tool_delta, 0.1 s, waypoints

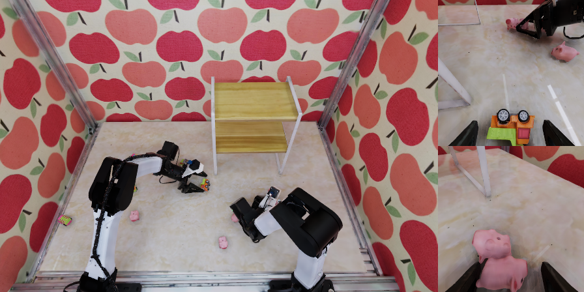R 211 870 415, 58 43 70, 78 -5 -62, 67. L -67 859 501, 89 44 -13, -14 -2 -99, 71. Camera 890, 0 78 63, 100 0 0

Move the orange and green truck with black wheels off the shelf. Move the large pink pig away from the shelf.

R498487506505498502490 L490499511501499500489
